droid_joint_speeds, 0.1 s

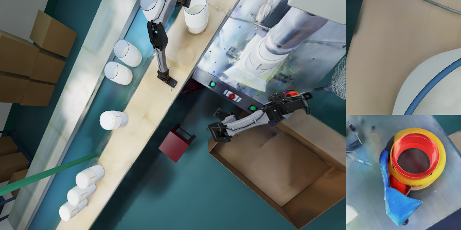R joints -31 57 52 -45 -1 -1, 244 -451 168, 55 -30 -78, -49 -87 -1, 80. L joints 10 120 117 -57 -7 -2, 511 421 160, 46 21 -86, 25 -96 -10, 45. Camera -49 -142 968, -18 22 -96, 55 -79 -28

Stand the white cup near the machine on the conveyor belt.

[0.00, 0.00, 0.00, 0.00, 0.00, 0.00, 0.12, 0.00, -0.03, -0.04, 0.02, 0.00, 0.00, 0.50]
